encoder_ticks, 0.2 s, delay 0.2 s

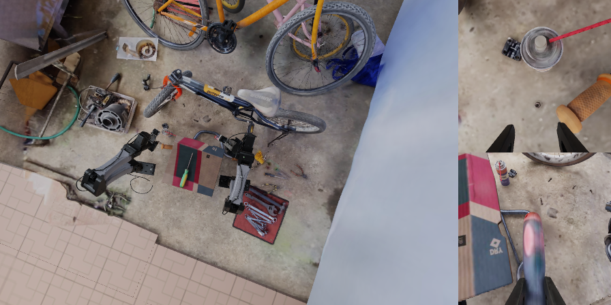R joints -5 66 67 -71 -39 -66, 235 -239 351, 31 61 -73, 92 -39 6, 20. L joints -25 58 20 -26 -3 4, 199 255 138, 41 -13 -90, -46 -89 -8, 45. Camera 99 -269 1445, 8 1 -100, 17 -99 1
1996,2795,2809,1240,1608,1294,20,1769,2705,2272,1754,2018,2099,45

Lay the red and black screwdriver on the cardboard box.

2216,2844,2857,1186,1471,1073,0,1746,2685,2267,1838,2031,2014,46
